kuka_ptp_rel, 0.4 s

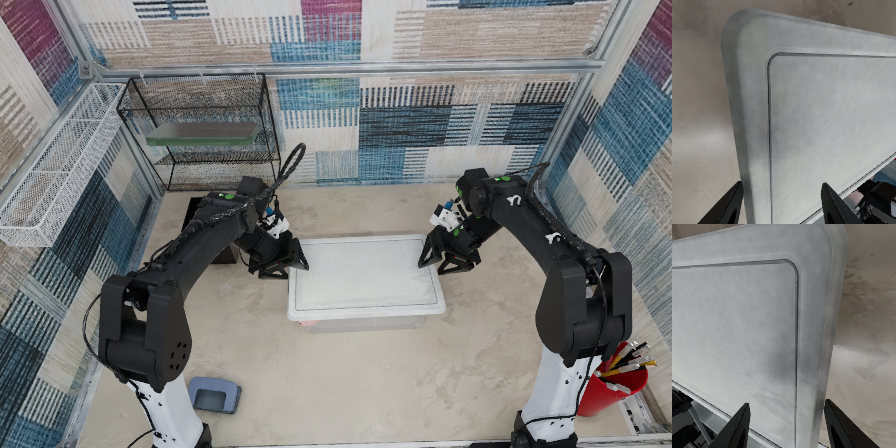R joints 8 108 94 -73 -30 9, 352 -170 144, -4 50 -86, -2 -86 -50, 52. L joints -15 104 90 -64 28 -21, 348 125 150, 2 -50 -86, 4 -86 50, 53. Camera -117 30 872, 63 0 -77, -2 -100 -2

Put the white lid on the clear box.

R: PTP_REL {A1 -0.29, A2 0.23, A3 -0.83, A4 0.76, A5 1.16, A6 -0.31}
R: GRIP(51.7)
L: PTP_REL {A1 0.30, A2 0.02, A3 -1.42, A4 1.08, A5 -0.91, A6 -0.35}
L: GRIP(53.5)
